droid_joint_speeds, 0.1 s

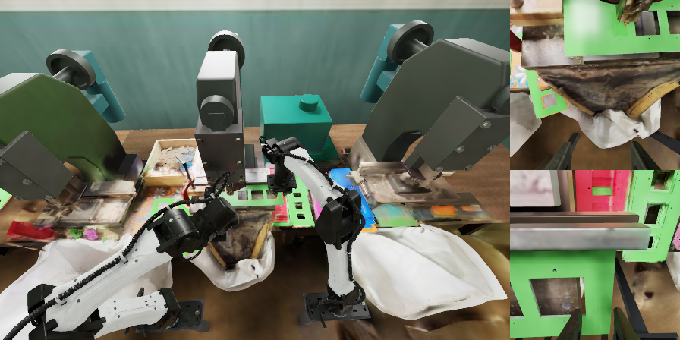R joints 25 119 119 -91 2 25, 355 -116 217, 1 -3 -100, 0 -100 3, 27. L joints -55 68 73 -71 -25 -46, 204 118 282, 56 -4 -83, -6 -100 2, 47. Camera -88 8 873, 66 -4 -75, -5 -100 0

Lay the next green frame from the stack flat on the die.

[-0.01, -0.02, -0.02, 0.01, -0.01, -0.01, 0.61, -0.32, 0.45, 0.28, 0.00, -0.10, -0.36, 0.49]
